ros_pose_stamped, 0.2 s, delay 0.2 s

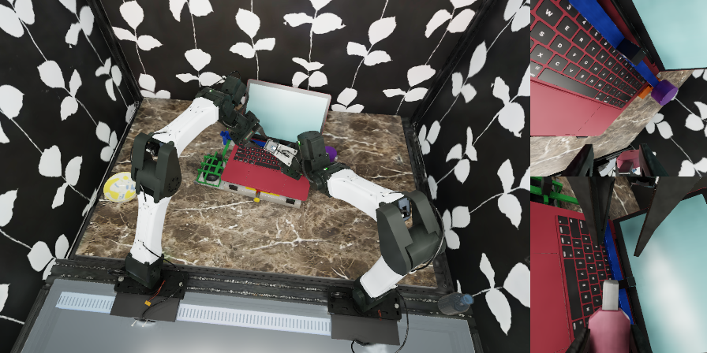R 392 -48 159, 66 49 -57, 75 -38 54, 29. L 439 30 163, 10 -64 -76, 56 -60 57, 35. Camera -175 -28 909, 54 4 -84, 9 -100 2
right_pose: {position: {x: 0.3916, y: -0.0478, z: 0.1590}, orientation: {x: 0.691, y: 0.554, z: 0.464, w: 0.020}}
right_gripper: {position: 0.0294}
left_pose: {position: {x: 0.4385, y: 0.0302, z: 0.1626}, orientation: {x: 0.892, y: 0.295, z: -0.058, w: 0.339}}
left_gripper: {position: 0.0346}

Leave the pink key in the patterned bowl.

right_pose: {position: {x: 0.3919, y: -0.0456, z: 0.1517}, orientation: {x: 0.703, y: 0.549, z: 0.452, w: 0.018}}
right_gripper: {position: 0.0000}
left_pose: {position: {x: 0.4140, y: 0.0313, z: 0.1845}, orientation: {x: 0.844, y: 0.351, z: -0.146, w: 0.378}}
left_gripper: {position: 0.0335}
